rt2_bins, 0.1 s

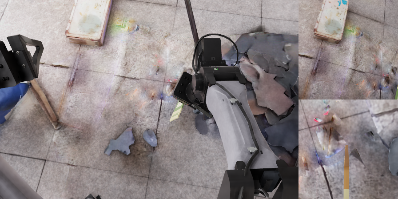R 341 -40 97, 22 20 -95, -26 -93 -26, 3. L 260 283 392, 76 -7 -64, 16 -94 30, 84. Camera 51 19 809, 35 5 -94, 15 -99 0

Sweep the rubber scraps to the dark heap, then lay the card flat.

0 119 147 127 128 127 132 255 128 128 128 128 128 128 22
